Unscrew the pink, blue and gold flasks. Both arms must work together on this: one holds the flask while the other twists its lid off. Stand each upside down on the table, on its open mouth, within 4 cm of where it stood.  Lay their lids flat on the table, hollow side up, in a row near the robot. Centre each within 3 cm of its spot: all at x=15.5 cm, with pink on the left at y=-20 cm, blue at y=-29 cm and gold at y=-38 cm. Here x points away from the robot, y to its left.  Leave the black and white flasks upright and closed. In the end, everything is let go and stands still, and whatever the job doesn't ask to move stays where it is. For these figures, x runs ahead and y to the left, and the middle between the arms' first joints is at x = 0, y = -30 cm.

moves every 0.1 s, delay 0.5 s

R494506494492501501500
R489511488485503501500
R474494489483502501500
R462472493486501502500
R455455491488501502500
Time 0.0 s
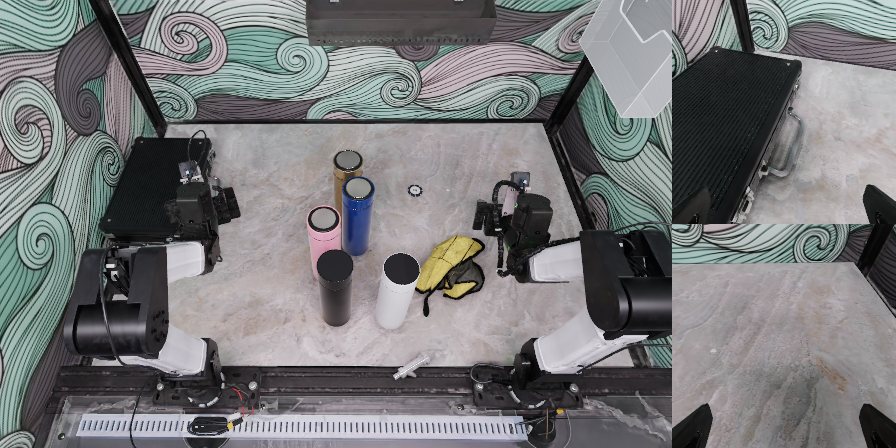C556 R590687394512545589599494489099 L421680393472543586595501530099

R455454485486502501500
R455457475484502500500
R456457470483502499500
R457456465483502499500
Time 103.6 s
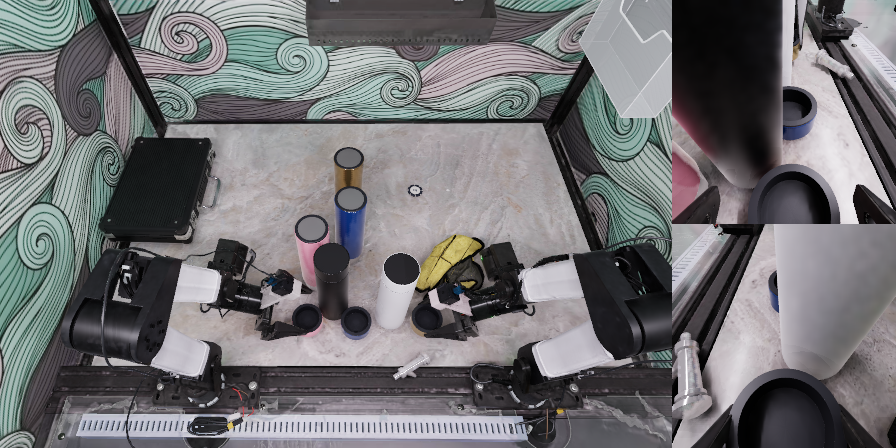C556 R538700327413548492491501600062 L480696330591540493493499400086

R493507505 L504501503501497501500
R494507507 L503502504501497502500
R494506508 L502503504501497502500
R496505507503501498490 L500503505501497502500
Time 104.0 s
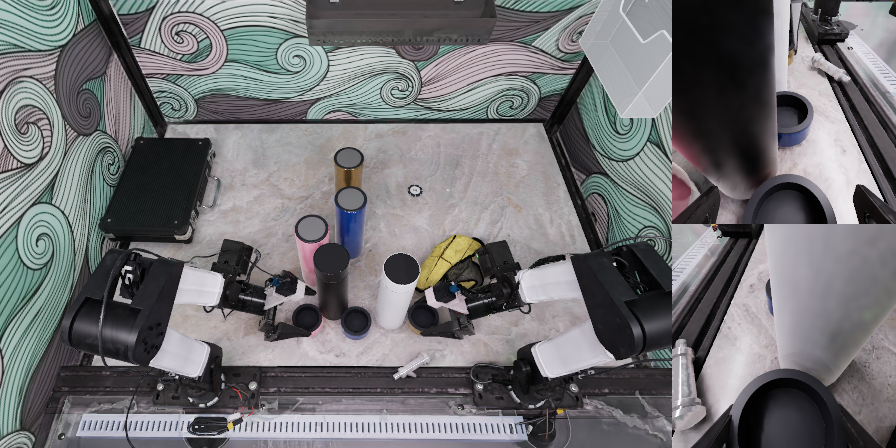C556 R536700328412547491491501600062 L483696329592539491492498400086

R498505507503501498490 L499503504502497502500
R500505507503501498490 L499503504502498502500
R500505506503500498490 L499503503502498502500
R500505506503500498490 L499503504502498502500
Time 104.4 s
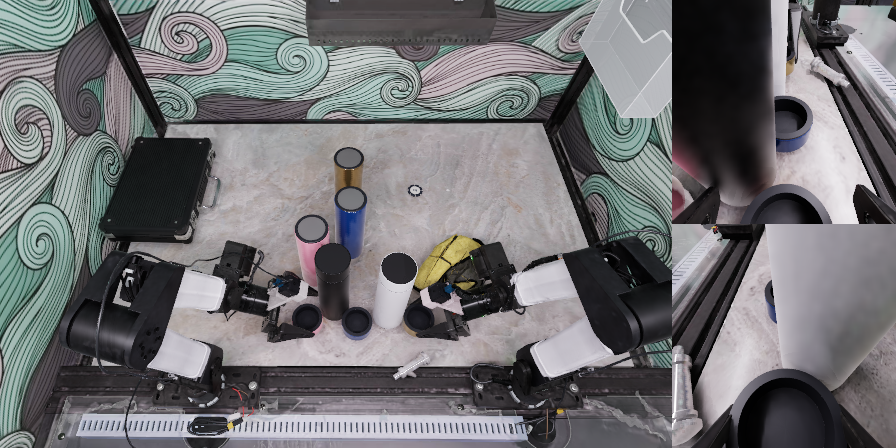C556 R534701327412547490490503599062 L484696329592538491492497400086

R500504506503500498490 L499502502
R500503506503500498490 L499501502
R500502505503500498490
R500501504
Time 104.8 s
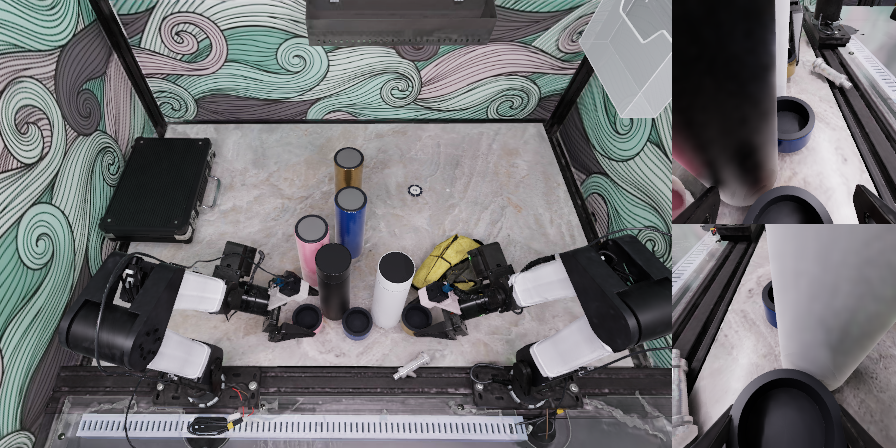C556 R534701328412546490491503600062 L484696329592538493493498400086

R500500503
hold
hold
hold
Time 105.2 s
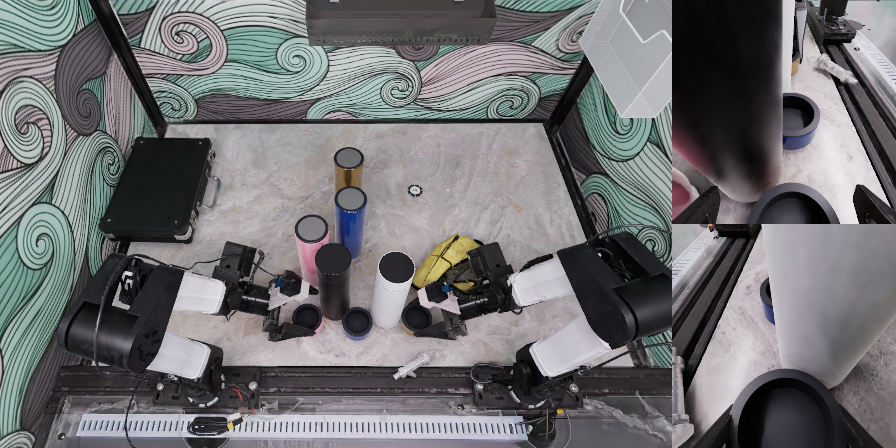C556 R534702328413548491491502600062 L484696330592540494494499400086

hold
hold
hold
hold
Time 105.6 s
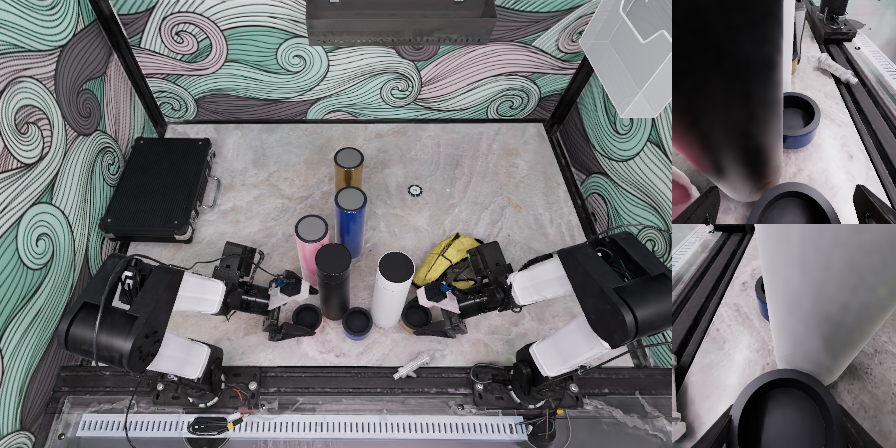C556 R534703329413549492491500600062 L484696330591540494494499400086

hold
hold
hold
hold
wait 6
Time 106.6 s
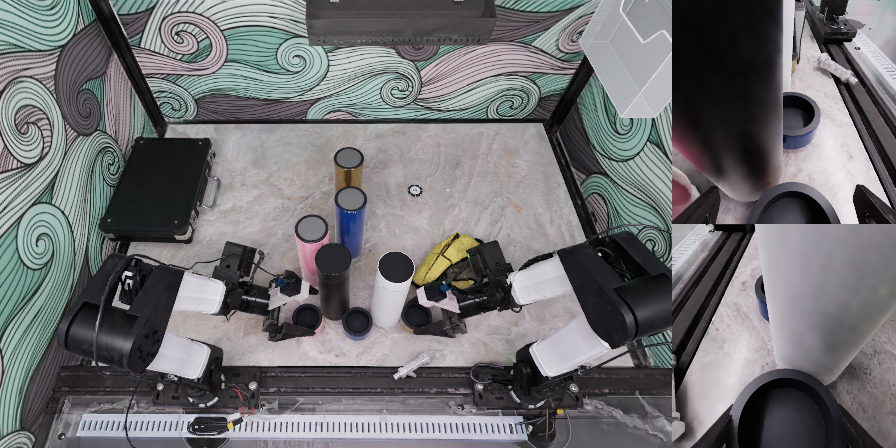C556 R534703329413549492491500600062 L484697330591540494494499400086

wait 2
R499500500 L497499499
R498500500 L494499498
R497500500 L491495495
R497501500 L489489493
R497501500 L489479489
R498501500 L489473485
R499502500 L490467481497502499500
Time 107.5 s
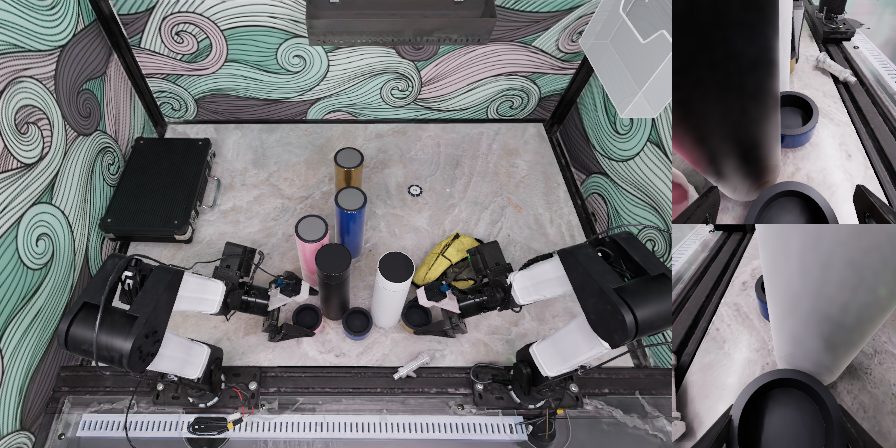C556 R534703329413549492491500600062 L483697329591541494494498400086

R499502500 L491463479495502499500
R500502500 L493464479493502499500
R500502499 L495466479492501499500
R501502499 L497476482492501499500
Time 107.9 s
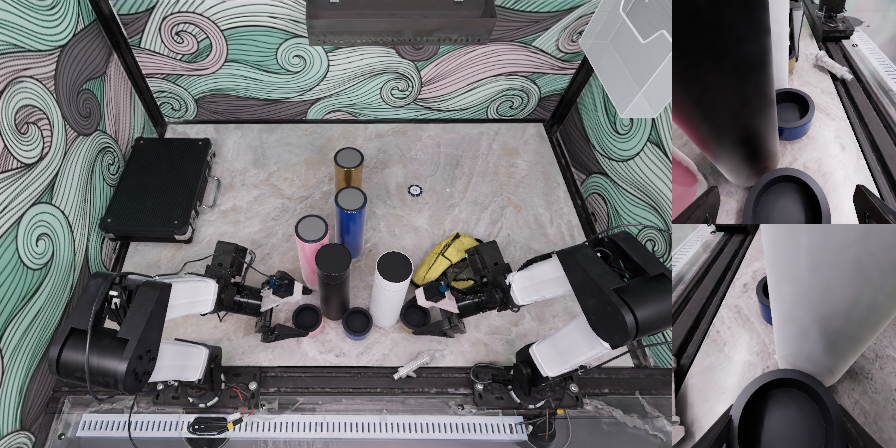C556 R533702329413549491490500599062 L480692329591541497495503400086

R501502499 L497482486493501498500
R501502499 L498490491494500498500
L499493494495500498500
L500495496497500498500
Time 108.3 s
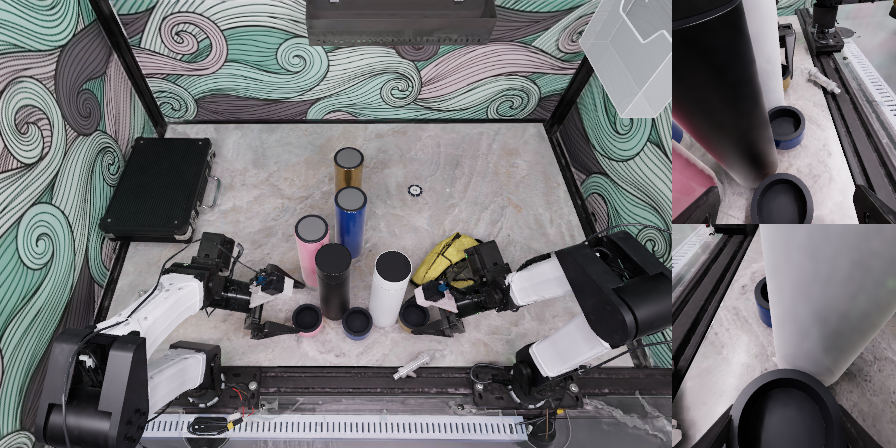C556 R533702329413548492490500600062 L477681326591541497494505400086

L501495498
L501494500
L501494500
L501495500
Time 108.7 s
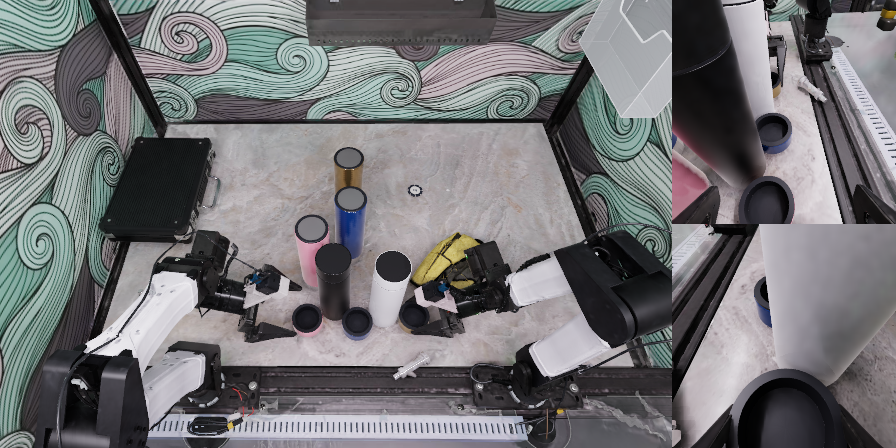C556 R533703329413548492490500600062 L476678323591542494493501400086

L500497500
hold
hold
hold
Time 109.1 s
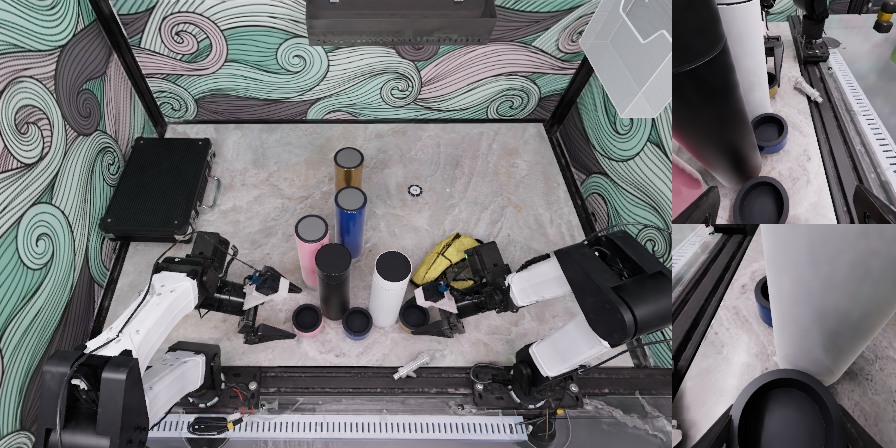C556 R533703329413548492490500600062 L477677322591541493493500400086

hold
hold
hold
hold
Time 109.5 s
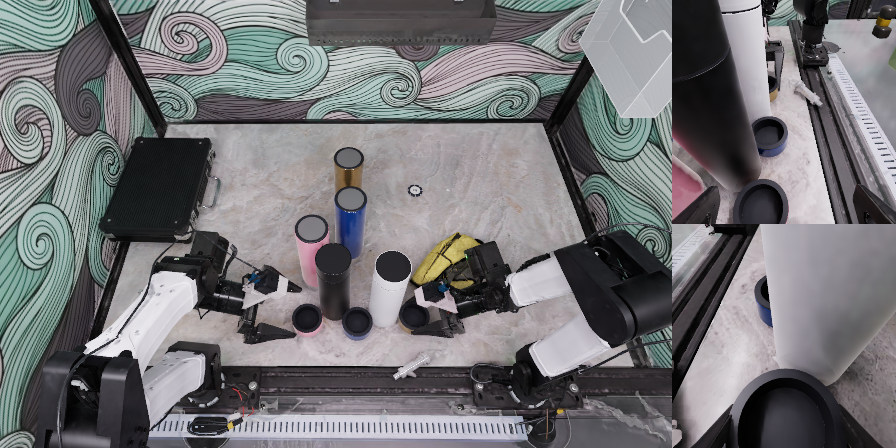C556 R533703329413548492490500600062 L477677322592540494493499400086

hold
hold
hold
hold
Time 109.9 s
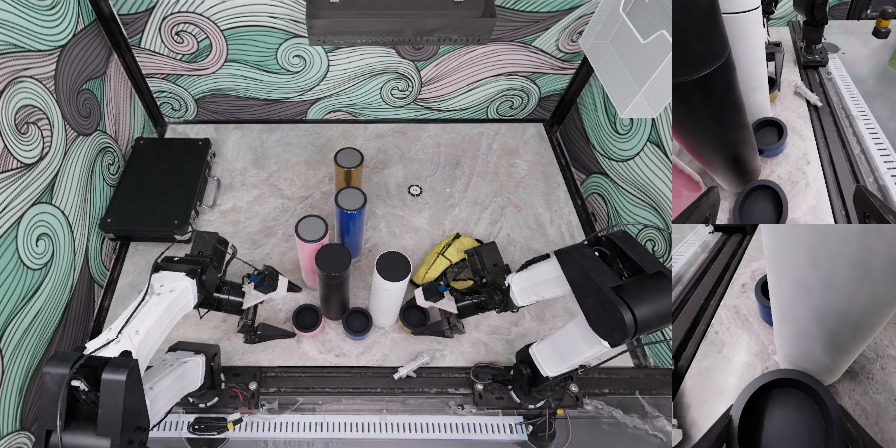C556 R533703329413549491491501600062 L477677322592540494493499400086

R500500500500500500514
R500500500500500500510
R500500500500500500507
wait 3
R501495500504501501500
R503489499507502503500
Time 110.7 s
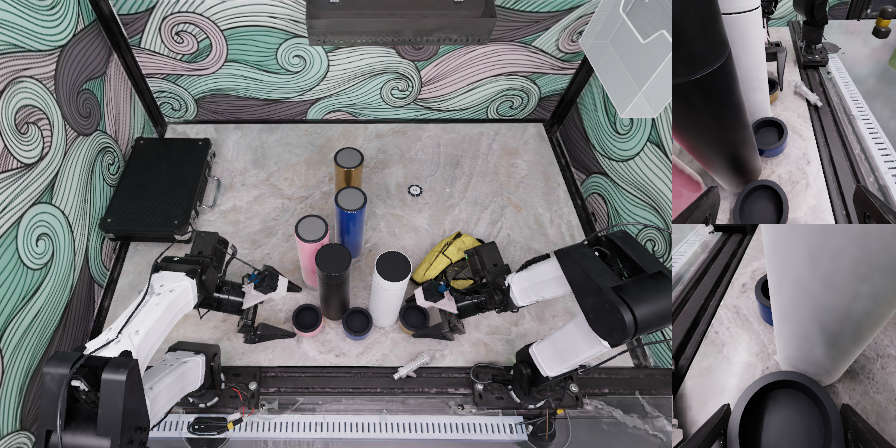C556 R533703329413549491491501600072 L477677322592540494493499400086

R505481499513503504500
R506474502518504506500
R506471501518503506500
R507471498516502504500
R506472495510500502515
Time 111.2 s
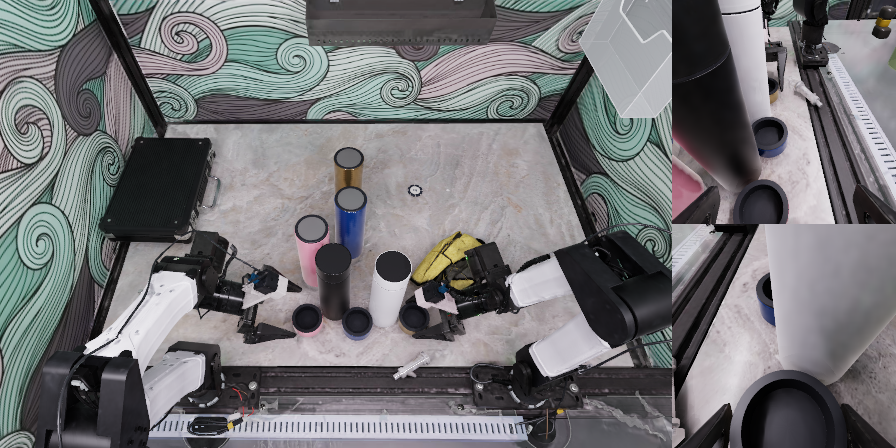C556 R533703327413548492491500600072 L477677322592540494493499400086

R507474491506499501515
R506479489498498499508
R504477490494498498500
R502480491492497498500
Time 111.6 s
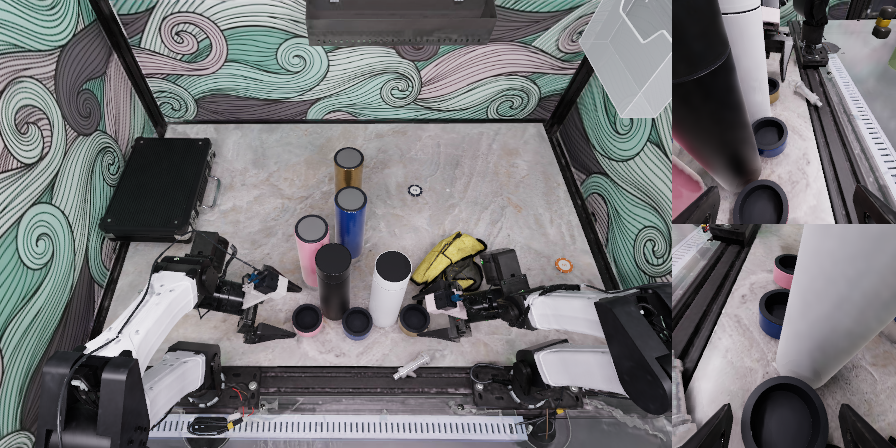C556 R535694328410543504495479598072 L477677322592540494493499400086

R502484491492498499500
R501490493494498499500
R500491496497499501500
R499491499
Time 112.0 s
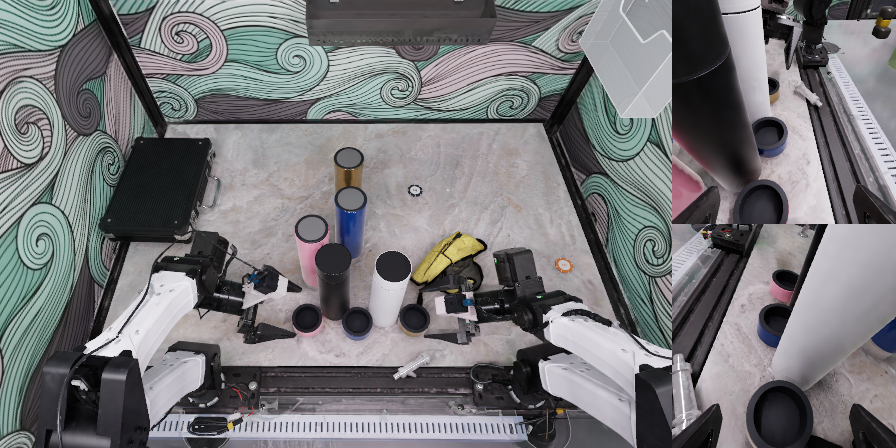C556 R537687326410544506495475597086 L477677322592540494493499400086

R499490502502499502500
R498490503503499502500
R498490504503499502500
R498491504503499502500
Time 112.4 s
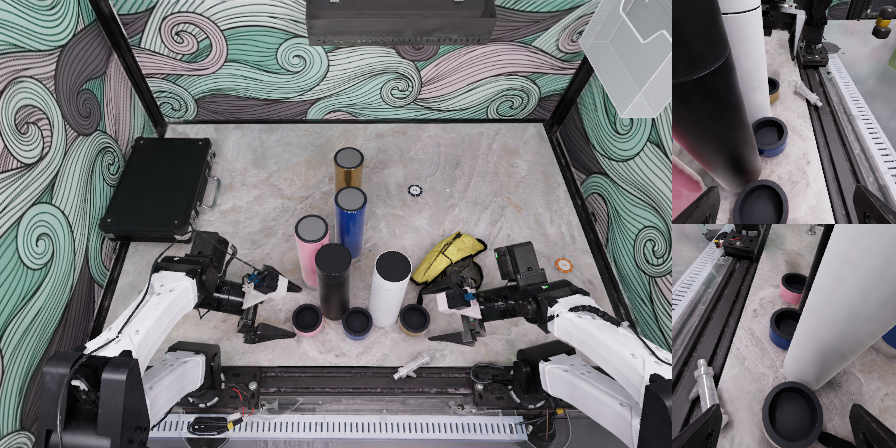C556 R538685323412547501493484598086 L477677322592540494493499400086

R499493502502499502500
R499496500
hold
hold
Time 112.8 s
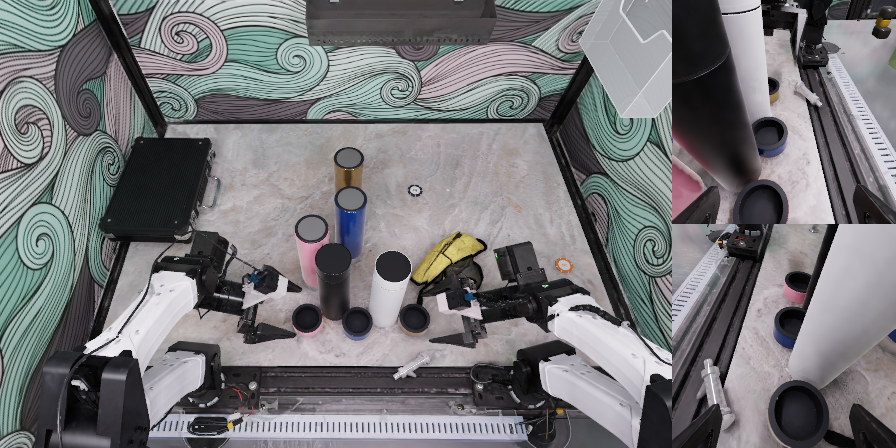C556 R538685323412547501493484598086 L477677322592540494493499400086

hold
hold
hold
R495505505502498499500
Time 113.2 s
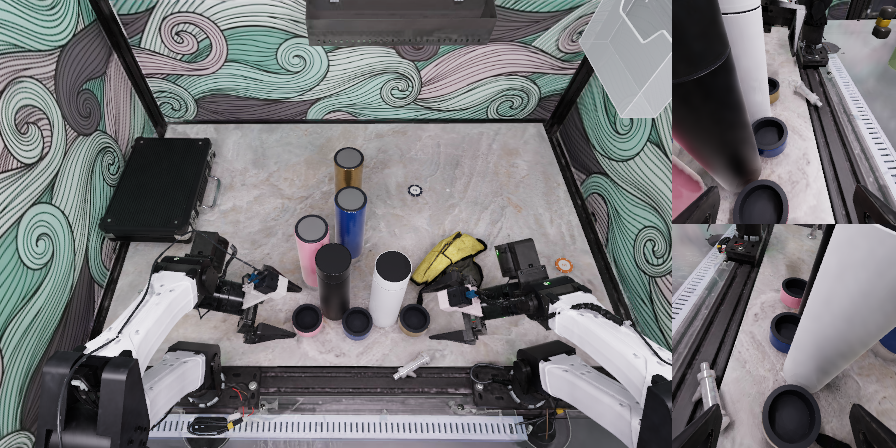C556 R537683324411545501492482598086 L477677322592540494493499400086

R491510509504496497500
R489518513508496496500
R490524516510498495500
R493528517512500494500
R495532514511502494500
R496531511508502494500
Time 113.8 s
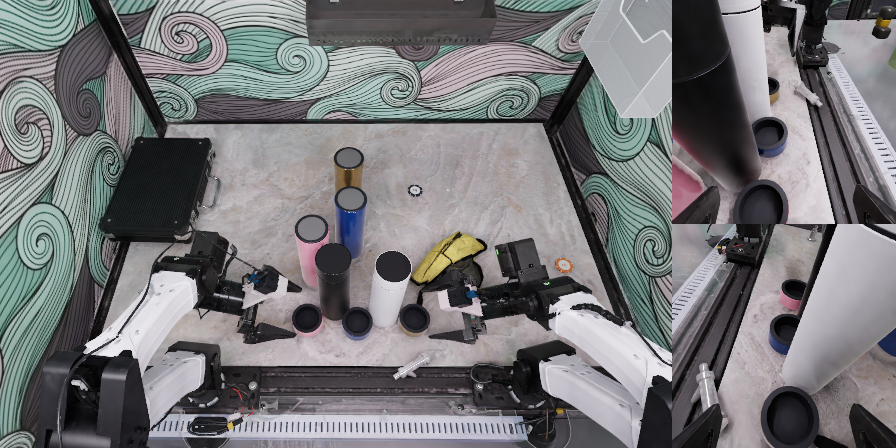C556 R536683324411545500490481598086 L477677322592540494493499400086

R497528510506502494500
R498520512505503495500
R499515511504503497500
R501511510503503497500
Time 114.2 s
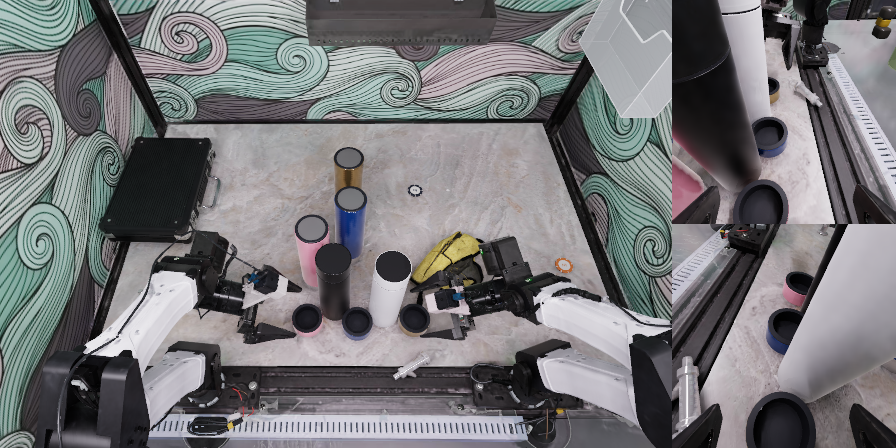C556 R533690326413548498484476596086 L477677322592540494493499400086

R502510509501503497500
R503508509501503497500
R502507509501502497500
R502505509502502498500
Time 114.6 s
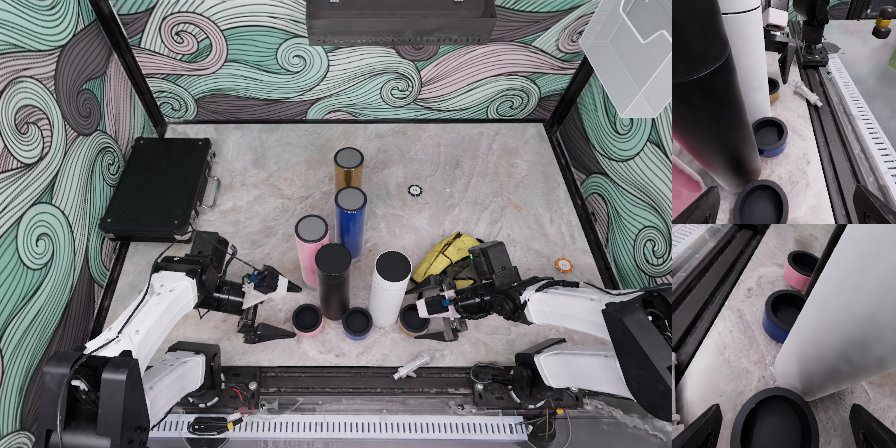C556 R532696329414551499483472594086 L477677322592540494493499400086

R502504507503502498500
R502504505503502498500
R502504504502502498500
R502505504502502498500
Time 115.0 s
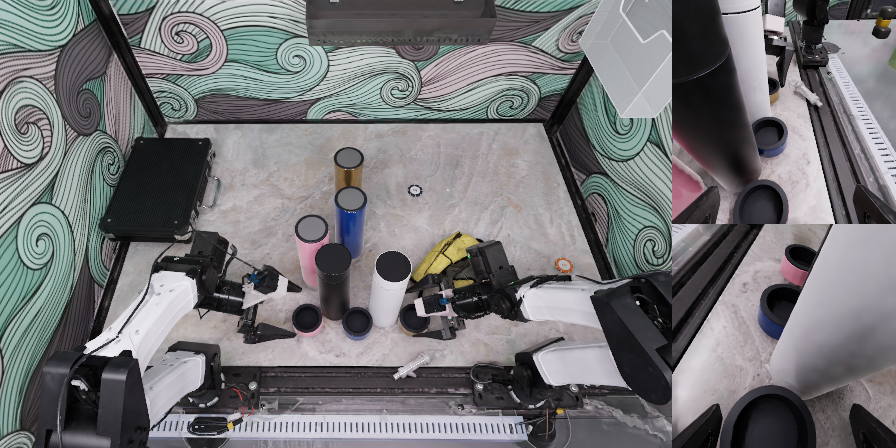C556 R532697329414552499483473595086 L477677322592540494493499400086

R502505503501502498500
R503505502
R503505501
R503505500
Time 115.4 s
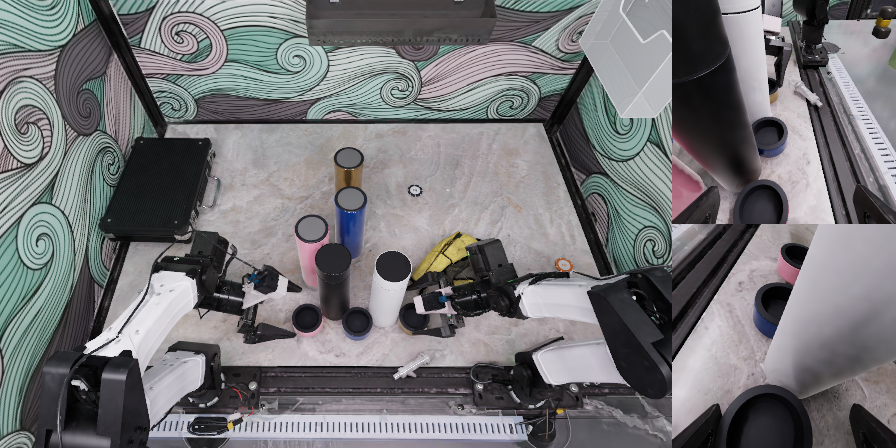C556 R531697331414551500483472595086 L477677322592540494493499400086

R502505499
R502505499
R502504499
R502504499
